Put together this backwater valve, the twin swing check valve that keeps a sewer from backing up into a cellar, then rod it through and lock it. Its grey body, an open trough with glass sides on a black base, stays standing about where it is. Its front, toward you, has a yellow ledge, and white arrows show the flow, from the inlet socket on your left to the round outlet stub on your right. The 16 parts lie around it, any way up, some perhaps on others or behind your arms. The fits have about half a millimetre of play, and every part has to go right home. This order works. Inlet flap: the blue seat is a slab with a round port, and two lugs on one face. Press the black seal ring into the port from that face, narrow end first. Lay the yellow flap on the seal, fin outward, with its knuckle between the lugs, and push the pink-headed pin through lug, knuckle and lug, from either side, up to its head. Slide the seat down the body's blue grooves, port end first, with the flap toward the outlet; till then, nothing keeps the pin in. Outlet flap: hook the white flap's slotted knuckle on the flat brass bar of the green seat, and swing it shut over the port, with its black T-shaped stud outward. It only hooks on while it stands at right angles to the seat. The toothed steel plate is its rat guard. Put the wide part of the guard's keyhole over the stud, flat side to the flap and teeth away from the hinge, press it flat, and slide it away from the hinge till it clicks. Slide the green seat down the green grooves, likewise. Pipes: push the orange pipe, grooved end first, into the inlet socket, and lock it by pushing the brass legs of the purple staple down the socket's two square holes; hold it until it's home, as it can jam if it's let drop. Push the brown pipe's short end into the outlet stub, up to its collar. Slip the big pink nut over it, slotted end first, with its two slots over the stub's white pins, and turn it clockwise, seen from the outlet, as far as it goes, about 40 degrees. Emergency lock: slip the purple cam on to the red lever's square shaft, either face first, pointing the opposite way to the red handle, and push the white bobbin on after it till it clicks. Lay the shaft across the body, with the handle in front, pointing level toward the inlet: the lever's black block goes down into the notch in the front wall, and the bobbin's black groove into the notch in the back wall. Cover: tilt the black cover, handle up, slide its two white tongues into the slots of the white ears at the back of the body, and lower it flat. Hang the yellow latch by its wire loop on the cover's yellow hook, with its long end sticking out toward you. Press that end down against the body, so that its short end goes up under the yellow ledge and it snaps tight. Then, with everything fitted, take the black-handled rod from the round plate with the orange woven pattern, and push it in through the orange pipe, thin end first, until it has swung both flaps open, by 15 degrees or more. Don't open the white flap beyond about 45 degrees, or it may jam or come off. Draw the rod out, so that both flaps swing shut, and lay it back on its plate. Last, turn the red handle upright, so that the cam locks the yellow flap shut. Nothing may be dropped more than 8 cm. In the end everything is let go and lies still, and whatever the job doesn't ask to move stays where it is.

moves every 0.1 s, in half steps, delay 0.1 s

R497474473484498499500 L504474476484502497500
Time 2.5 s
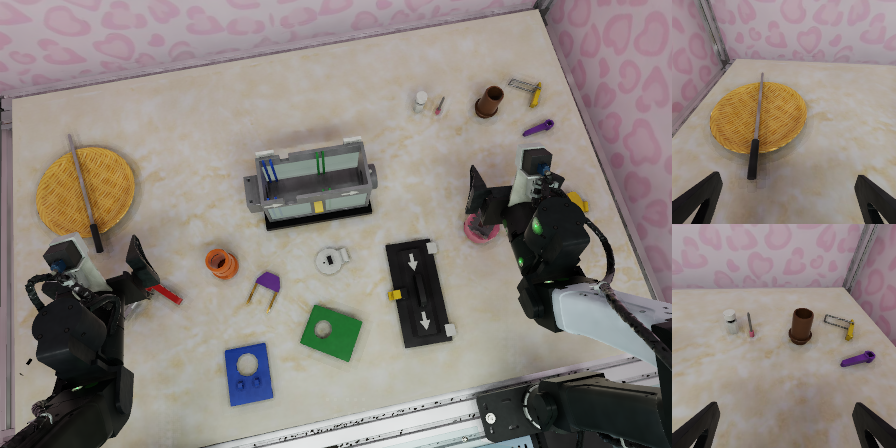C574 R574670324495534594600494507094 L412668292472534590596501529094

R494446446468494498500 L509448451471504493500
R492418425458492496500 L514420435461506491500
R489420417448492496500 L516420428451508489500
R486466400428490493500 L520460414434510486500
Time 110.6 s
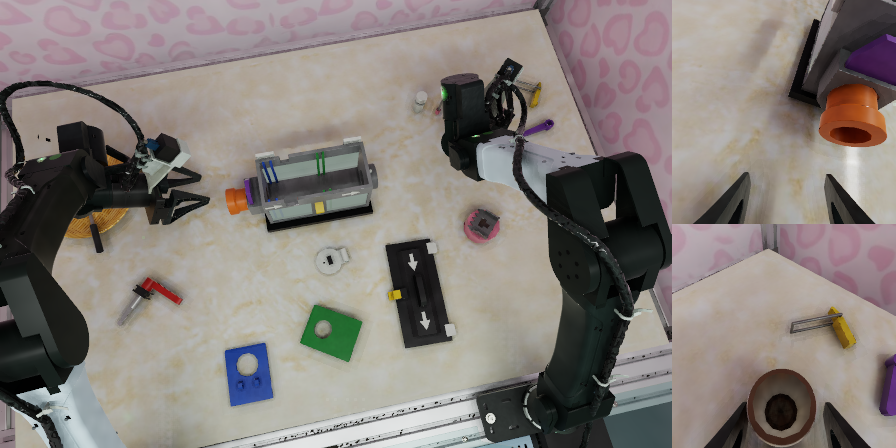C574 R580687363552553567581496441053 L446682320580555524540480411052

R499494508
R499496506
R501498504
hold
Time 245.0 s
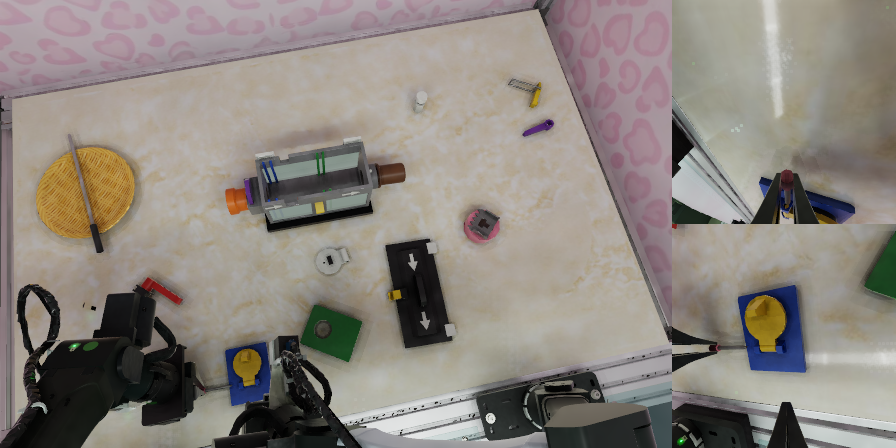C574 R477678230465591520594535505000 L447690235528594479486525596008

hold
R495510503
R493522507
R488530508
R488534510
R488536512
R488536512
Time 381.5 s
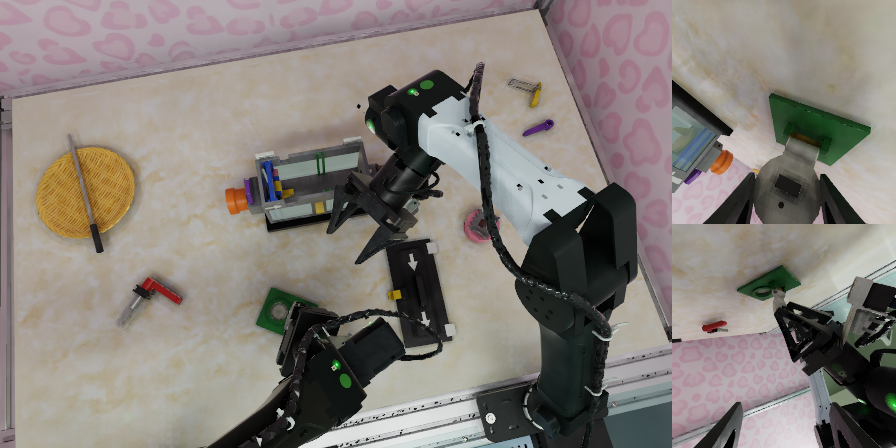C574 R505654284441551437564482425061 L486683263469581550465540415045

L504514503
L506510503
L505508505
L505506505
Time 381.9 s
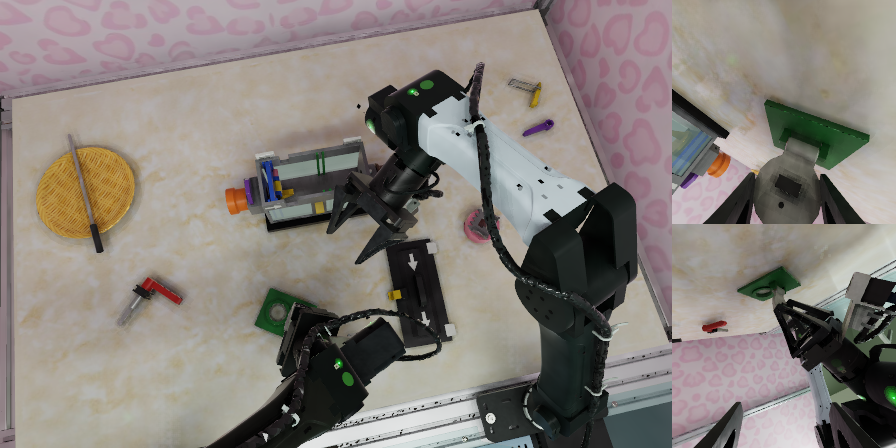C574 R505654284441551437564482425061 L486684263468581550465539415045

L505506505
L505504505
L504502503
hold
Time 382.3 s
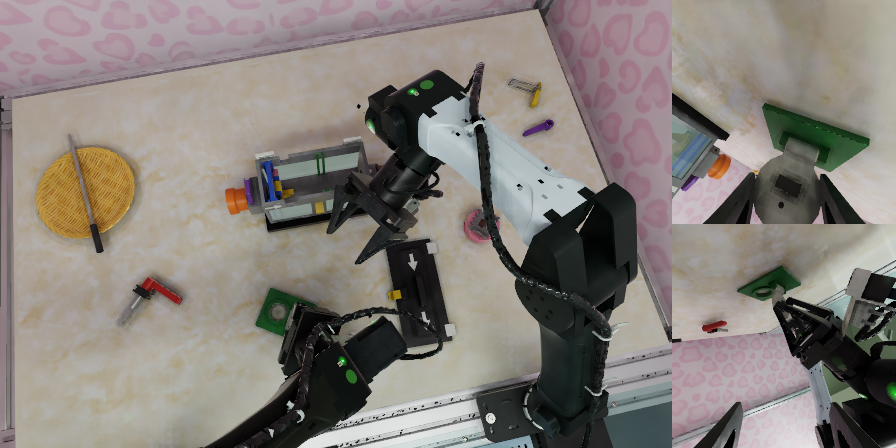C574 R505654284441551437564482425061 L486685263467580550464538415045

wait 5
L500504498
L501508496498500502490
L497508495495500495490
L494510497492500488490
L497510495494500491490
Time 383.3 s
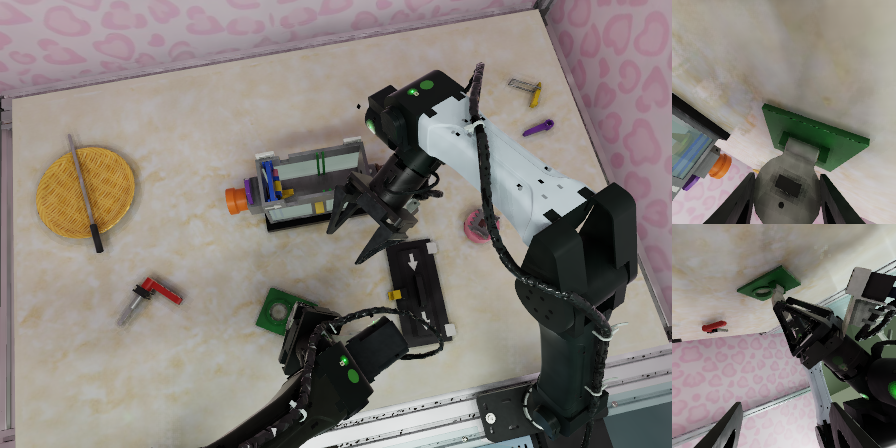C574 R505654284441551437564482425061 L486685263466580550464538415045

L502510490495502495490
L499510492492500490490
L495510493489500482490
L493510495485500473490
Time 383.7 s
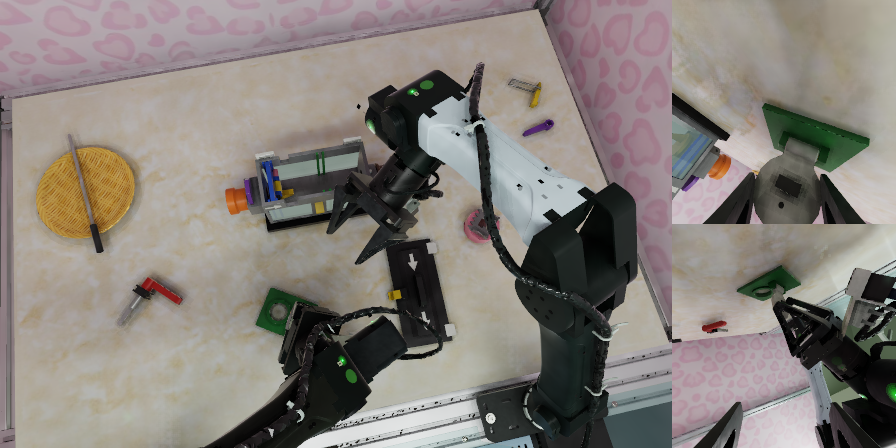C574 R505654284441551437564482425061 L486685264468581549464538415045

L491510494480502464490
L491510494479502459490
L491512492477504457490
L493512493478506455490
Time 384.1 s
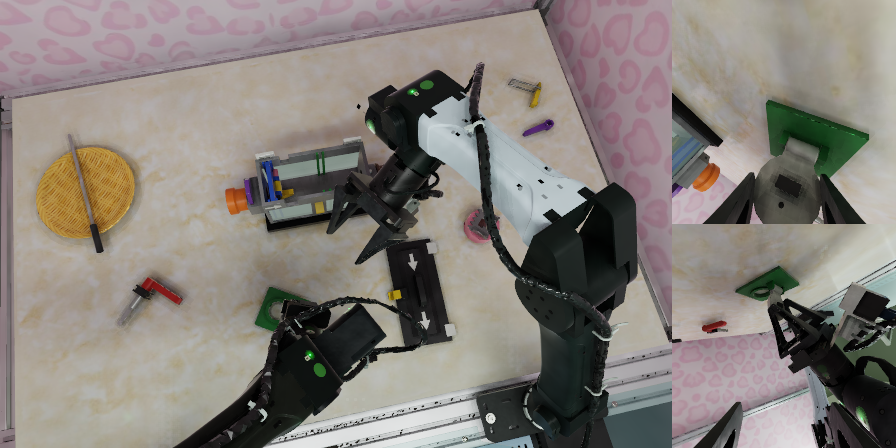C574 R505654284441551437564482425061 L485684264480588544473538412045

L493512493478508455490
L496510491477510457490
L498510489479510458490
L500510488481510460490
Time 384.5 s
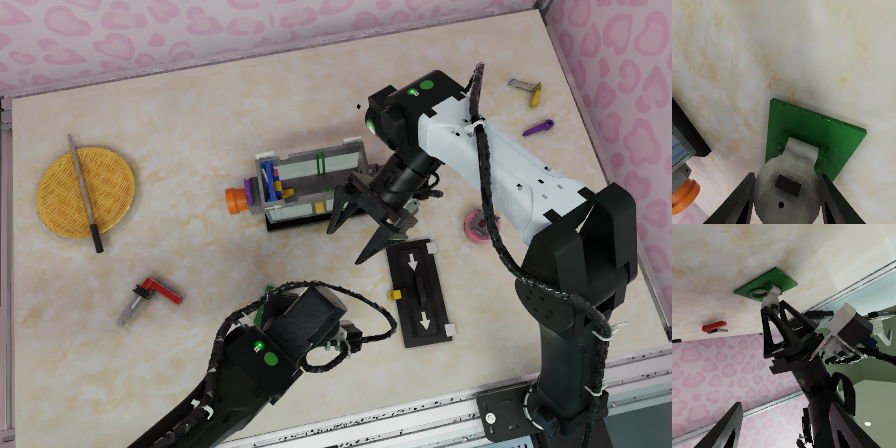C574 R505654284441551437564482425061 L483685265500593536483536408045

L502508488485510463490
L504506489489510473490
L508504489493510482490
L506504489498510489490
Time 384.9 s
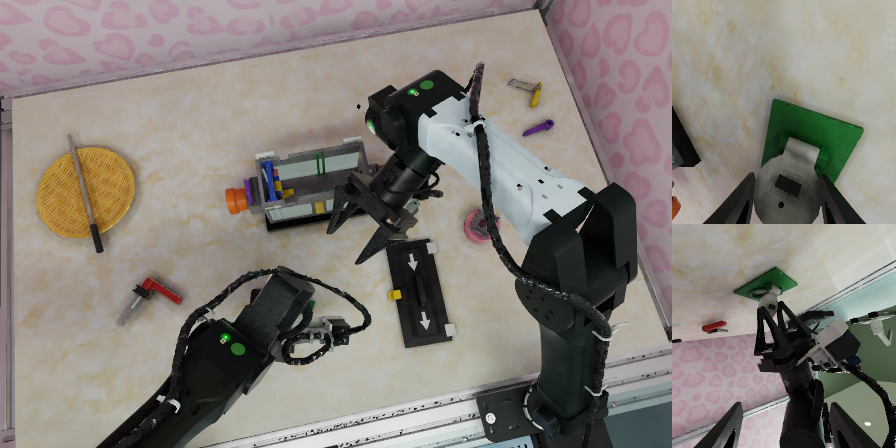C574 R505654284441551437564482425061 L482685266513594531487532406045

L506504489498508491490
L506504489498508491490
L506504489498508491490
L506504489497506493490
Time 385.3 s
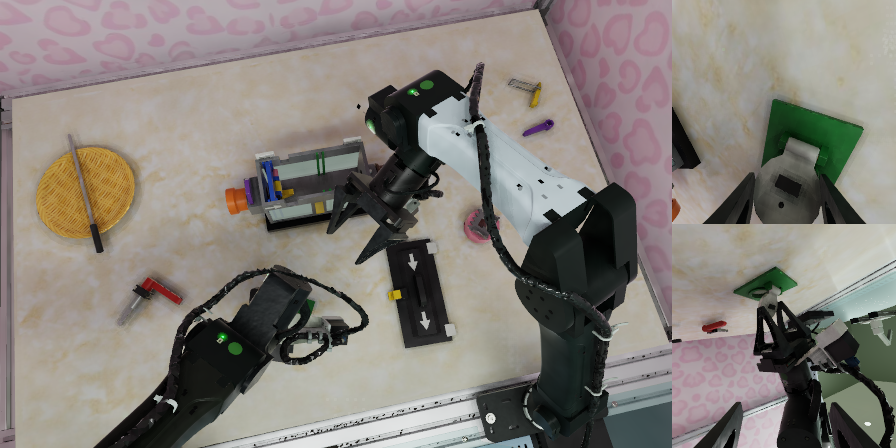C574 R505654284441551437564482425061 L482685266516594530487532406045

L506504489497506495490
L506504489496504497490
L504504491
L499504492
